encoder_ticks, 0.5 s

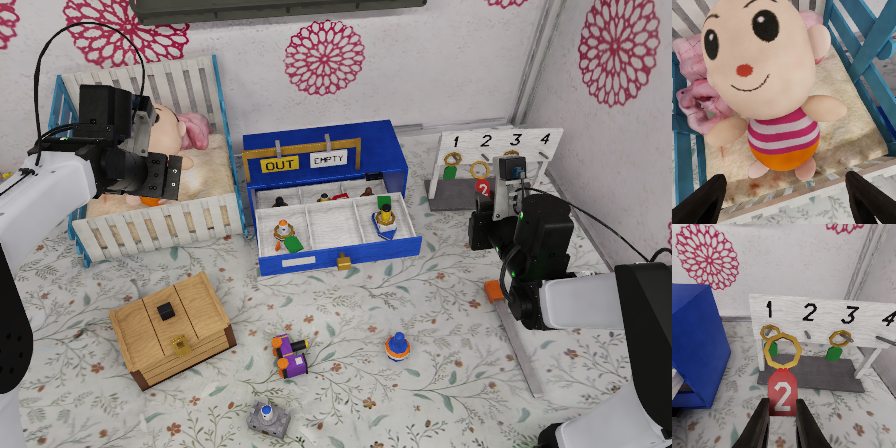R joints -5 85 26 46 -1 -3, 407 -338 143, 97 -7 -23, -6 -100 4, 21. L joints -12 118 98 -29 -6 5, 544 197 155, 68 -5 -73, -22 -97 -14, 91. Camera -119 2 745, 65 -12 -76, -18 -98 0
1993,3016,2343,2566,2040,2011,21,1910,3388,3167,1719,1983,2103,91

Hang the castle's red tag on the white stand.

1950,3156,2431,2718,2043,2041,10,1910,3388,3167,1719,1983,2103,91
